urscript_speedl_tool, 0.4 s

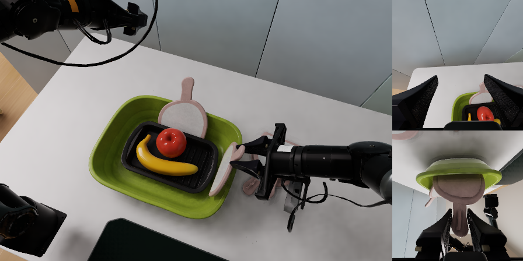R 93 526 220, -79 53 30, -37 -3 -93, 32. L -153 374 476, 37 63 68, 91 -7 -42, 94. Camera 700, 0 88 47, 100 0 0

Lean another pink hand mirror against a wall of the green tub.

speedl(in_tool([0.015, 0.001, 0.021, 0.00, 0.00, 0.00]), a=5) # right
rq_move(255) # right
speedl(in_tool([0.000, 0.000, 0.000, 0.00, 0.00, 0.00]), a=5) # left
rq_move(16) # left
